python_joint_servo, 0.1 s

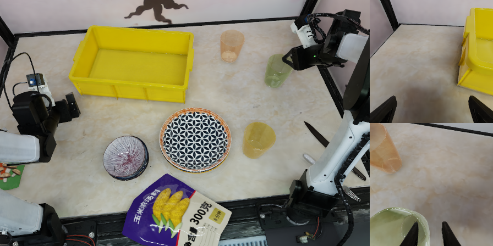R joints -23 110 74 -20 -32 -31, 459 -409 87, 63 30 -71, 34 -94 -9, 30. L joints 0 90 21 44 -5 -2, 384 333 73, 90 12 -41, 12 -99 -1, 93. Camera -117 -1 715, 50 -6 -86, -11 -99 0
right.servo_j([-0.401, 1.913, 1.288, -0.354, -0.555, -0.546])
right.gripper.move(0.030)
left.servo_j([0.009, 1.571, 0.371, 0.767, -0.089, -0.039])
left.gripper.move(0.093)

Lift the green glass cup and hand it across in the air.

right.gripper.move(0.000)
left.gripper.move(0.053)
